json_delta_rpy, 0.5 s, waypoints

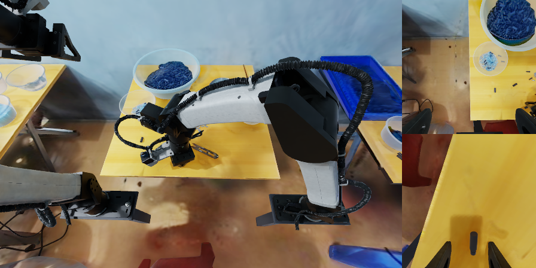R 148 82 16, -6 10 -99, 92 40 -2, 42. L 273 349 316, 47 -3 -88, -2 -100 2, 94. Camera -79 0 551, 52 2 -85, 2 -100 -1

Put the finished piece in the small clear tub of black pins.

{"right": {"position": {"x": 2.1, "y": 2.9, "z": -2.9}, "rotation": {"roll": 0.8, "pitch": -0.6, "yaw": -1.1}}, "left": {"position": {"x": 0.0, "y": 0.0, "z": 0.1}}}
